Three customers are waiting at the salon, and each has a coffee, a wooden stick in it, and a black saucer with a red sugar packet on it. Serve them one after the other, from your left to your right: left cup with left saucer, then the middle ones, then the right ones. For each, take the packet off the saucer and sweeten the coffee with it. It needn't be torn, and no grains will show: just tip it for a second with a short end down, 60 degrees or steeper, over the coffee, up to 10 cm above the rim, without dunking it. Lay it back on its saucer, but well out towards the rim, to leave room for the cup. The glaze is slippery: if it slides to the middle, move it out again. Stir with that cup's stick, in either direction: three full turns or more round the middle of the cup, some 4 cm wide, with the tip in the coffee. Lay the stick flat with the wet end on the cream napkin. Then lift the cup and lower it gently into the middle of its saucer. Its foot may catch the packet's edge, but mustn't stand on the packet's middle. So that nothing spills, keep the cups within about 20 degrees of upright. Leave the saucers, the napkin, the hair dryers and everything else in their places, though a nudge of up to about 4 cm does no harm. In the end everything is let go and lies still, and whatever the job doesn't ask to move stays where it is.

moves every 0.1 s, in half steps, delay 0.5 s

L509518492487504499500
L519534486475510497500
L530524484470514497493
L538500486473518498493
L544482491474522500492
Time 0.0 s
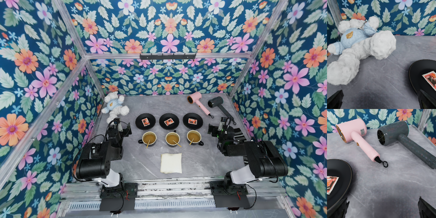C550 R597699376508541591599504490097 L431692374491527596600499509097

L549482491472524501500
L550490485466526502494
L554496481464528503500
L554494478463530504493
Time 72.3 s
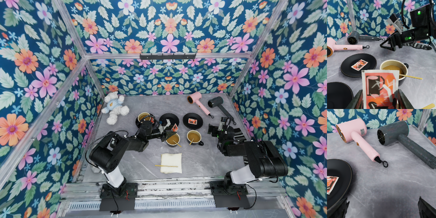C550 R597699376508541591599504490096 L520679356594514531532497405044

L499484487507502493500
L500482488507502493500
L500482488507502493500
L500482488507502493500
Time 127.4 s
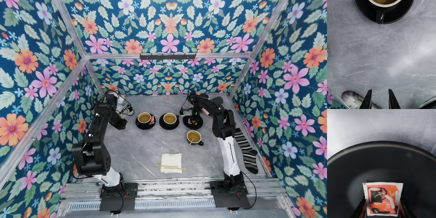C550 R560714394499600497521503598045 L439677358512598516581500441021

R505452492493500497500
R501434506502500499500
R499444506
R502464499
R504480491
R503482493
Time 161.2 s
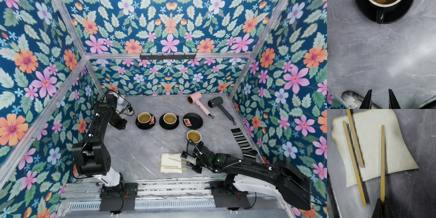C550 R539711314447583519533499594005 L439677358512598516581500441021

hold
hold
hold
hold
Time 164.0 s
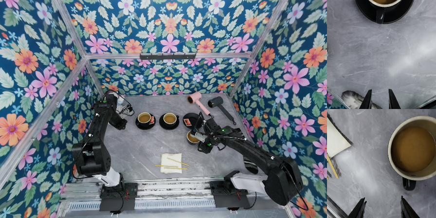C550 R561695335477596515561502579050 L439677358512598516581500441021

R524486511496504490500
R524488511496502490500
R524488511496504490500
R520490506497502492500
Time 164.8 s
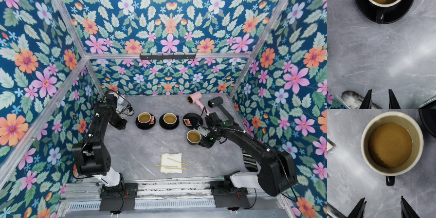C550 R566693341482597514567502574050 L439677358512598516581500441021

R511490498499498494500
R511492498
R508496497
R505500497
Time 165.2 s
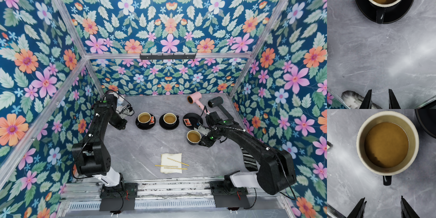C550 R567693342483598514568502573050 L439677358512598516581500441021

hold
hold
hold
hold
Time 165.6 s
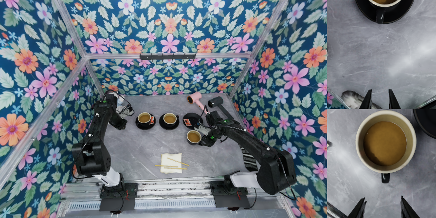C550 R568692342485598513567500574050 L439677358512598516581500441021

R494520520507502503500
R488542538512502504500
R489542535510502505500
R495556522507502503500
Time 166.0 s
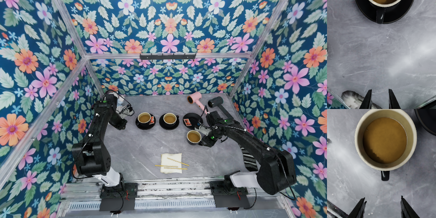C550 R569692341486598513567500574050 L439677358512598516581500441021

R496554512504502502500
R495558508
R496552505
R497544502500500500500
R497536499
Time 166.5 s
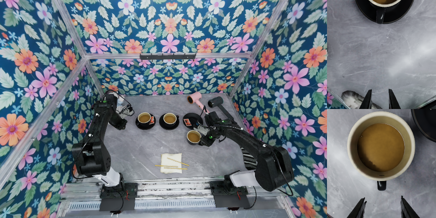C550 R568696345485598515567499574050 L439677358512598516581500441021

R498532497497500499500
R499532491
R499530491
R501532487497502499500
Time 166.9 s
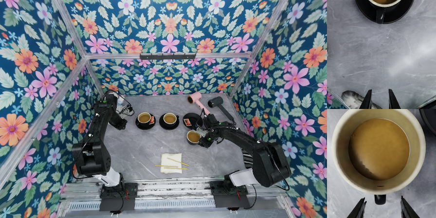C550 R567704345485598515567499574050 L439677358512598516581500441021

R500530488496502500500
R501526490
R499520491
R499516491
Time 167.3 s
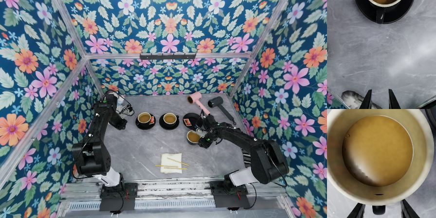C550 R567707346485598514567499574050 L439677358512598516581500441021

R499514491
R500514488
R500514488
R499512491
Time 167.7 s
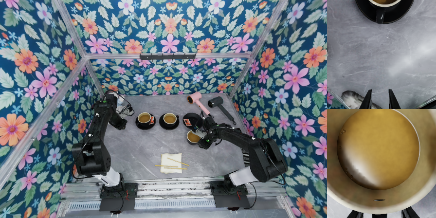C550 R568709345486598513567500574050 L439677358512598516581500441021

R498506497
hold
hold
hold
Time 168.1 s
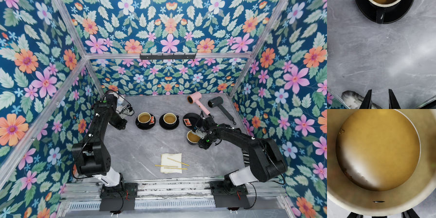C550 R568710345486598513567500574050 L439677358512598516581500441021

hold
R499500498500498500460
R499500498500498500460
R499500498500498500470
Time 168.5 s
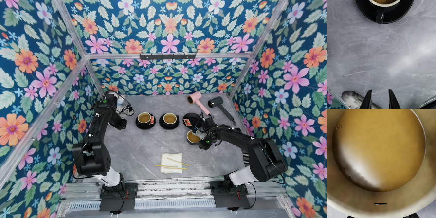C550 R568711345486598513568500573050 L439677358512598516581500441021

R499500498500500500482
R499500498499500498482
R499500498499500498482
R504502488496500498490
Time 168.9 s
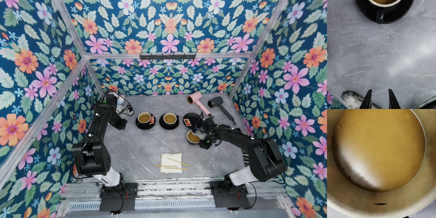C550 R568711344486598513568500573025 L439677358512598516581500441021

R508502479491500496490
R509480480491502496490
R507456481491504496490
R506430501493510497490
R503408527499516498490
R497406568510520501490
R496414595517524504490
R499432600514524503490
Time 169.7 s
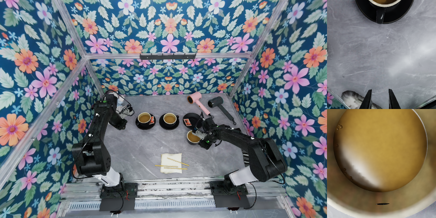C550 R568711344486598512568501573019 L439677358512598516581500441021

R506450600510526501490
R505456603510526501490
R502456609514526503490
R501458584514518503490
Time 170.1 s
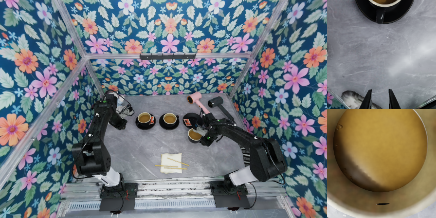C550 R568702346488599507572503569019 L439677358512598516581500441021

R502464586517518504490
R501472592517518504490
R500476606518518503490
R502476593520516502490
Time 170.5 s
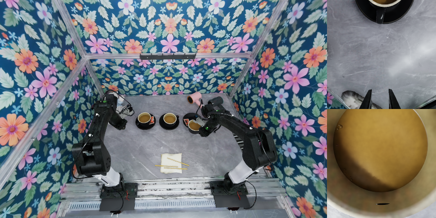C550 R568698359490599508580503560019 L439677358512598516581500441021

R503484576521514503490
R501490563521512503490
R499496562521510503490
R501500554518508503490
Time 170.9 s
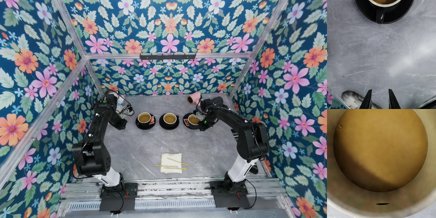C550 R568698369491599510584503554019 L439677358512598516581500441021

R503498546518506503490
R503494538515504502490
R504494533515504502490
R505496530513504501490
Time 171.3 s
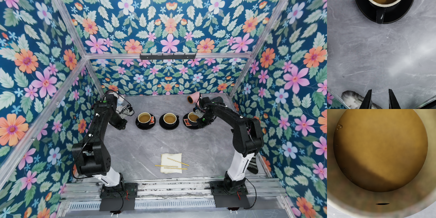C550 R568701374492599510587502549019 L439677358512598516581500441021

R505496527513504501490
R505496527513504501490
R505492530514504500490
R504490528513504501490
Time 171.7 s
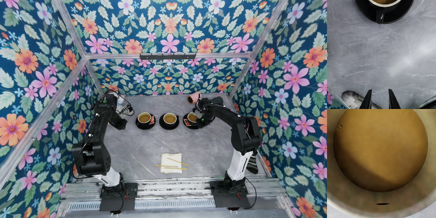C550 R568705376492599511588502548019 L439677358512598516581500441021

R504488526513504501490
R504488526512502500490
R504488526512502500490
R505488523512502500490
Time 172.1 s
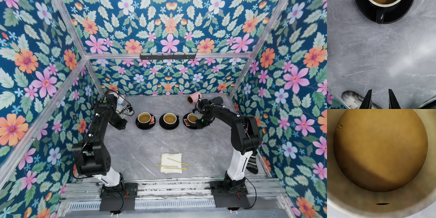C550 R568706376491599511588502548019 L439677358512598516581500441021

R505488523510502501490
R503488520510502501490
R501488516508502502490
R499488513506500501490
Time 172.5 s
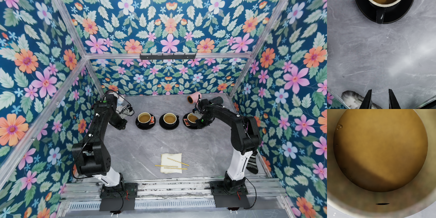C550 R568707376491599512588502547019 L439677358512598516581500441021

R497488507
R498490504
R499490506
R498490504
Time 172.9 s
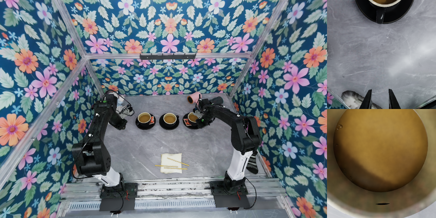C550 R569707378492599514589501547019 L439677358512598516581500441021

R498490504
R498490504
R498490504
R498492504
R498494501
hold
R500500496
hold
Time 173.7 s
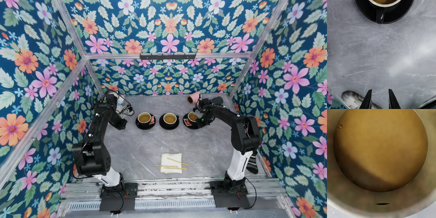C550 R569706379492598516589500546019 L439677358512598516581500441021

hold
hold
R500506500
R501512502503500501490
